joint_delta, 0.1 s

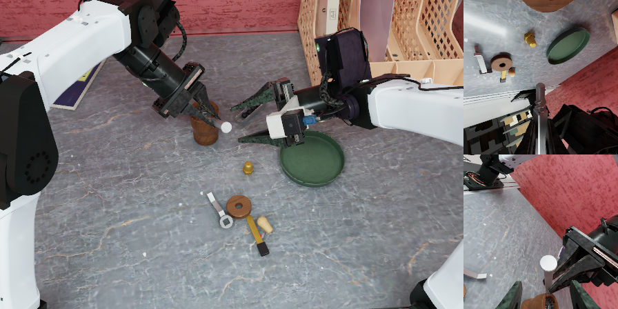R joints 19 97 58 -3 -73 -89, 296 -32 194, -11 97 -21, 64 22 73, 47. L joints -25 122 110 -74 46 -61, 332 15 163, -27 -67 -69, 63 -67 40, 12. Camera -117 4 714, 56 -3 -83, -5 -100 0

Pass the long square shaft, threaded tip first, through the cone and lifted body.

R516506498546519532499 L500500500500500500488
